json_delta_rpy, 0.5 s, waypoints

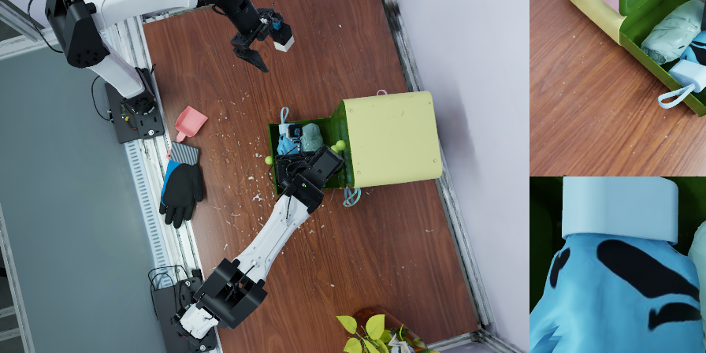R 359 47 43, -1 51 -86, 99 -13 -8, 49. L 365 275 183, 42 -56 -72, -79 -61 1, 64. Camera 269 -38 915, 1 6 -100, 97 -25 -1

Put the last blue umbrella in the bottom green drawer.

{"right": {"position": {"x": -0.1, "y": -5.3, "z": -14.4}, "rotation": {"roll": -0.8, "pitch": 1.2, "yaw": -0.3}, "grip": 0.10}, "left": {"position": {"x": 0.5, "y": -0.5, "z": 0.3}, "rotation": {"roll": 0.0, "pitch": -0.4, "yaw": -0.1}}}
